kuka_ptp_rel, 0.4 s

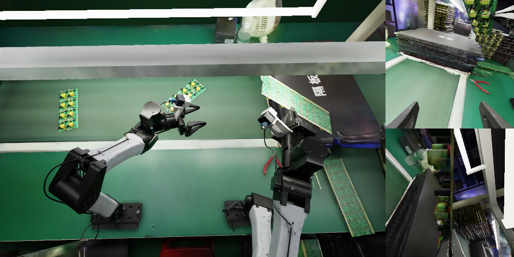R joints -19 36 42 -13 -4 -67, 275 -352 336, 96 -26 -11, 0 -42 91, 3. L joints -31 98 51 39 44 -6, 330 -71 216, 24 -97 -11, -95 -26 20, 78. Camera 0 -38 859, 40 -1 -92, -2 -100 0

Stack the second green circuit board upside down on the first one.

R: PTP_REL {A1 -11.24, A2 -0.03, A3 -1.70, A4 1.40, A5 -0.86, A6 -1.56}
R: GRIP(0.0)
L: GRIP(78.2)
